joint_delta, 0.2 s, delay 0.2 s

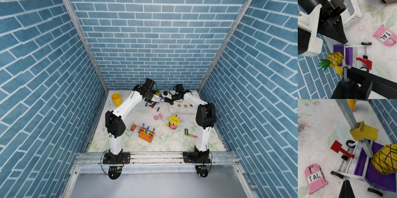R joints 12 118 97 -40 -48 -62, 450 -76 154, 16 80 -58, 99 -11 11, 0. L joints -33 109 113 -57 8 86, 400 16 250, 43 -44 -79, -70 38 -60, 16. Camera -138 74 864, 65 -1 -76, -1 -100 1

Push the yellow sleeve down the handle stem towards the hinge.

R478389318695483332500 L500500500501500500484
